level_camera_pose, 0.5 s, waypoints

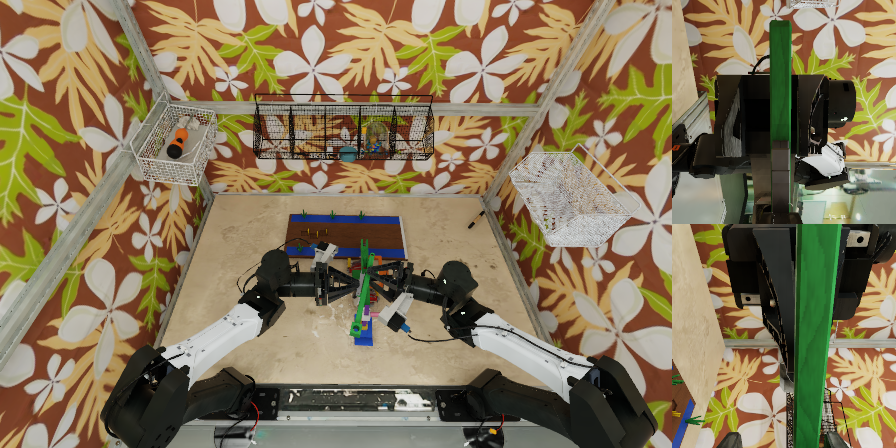R 90 616 341, -96 1 28, -1 -100 1, 39. L 47 606 312, 100 1 0, 1 -100 0, 8. Camera 874, 1 78 63, 100 -1 0
R522654335404501528499400501039 L512652328600501500501400500008

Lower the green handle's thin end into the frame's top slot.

R521652336404499527500400499039 L512652328600501500501400500000
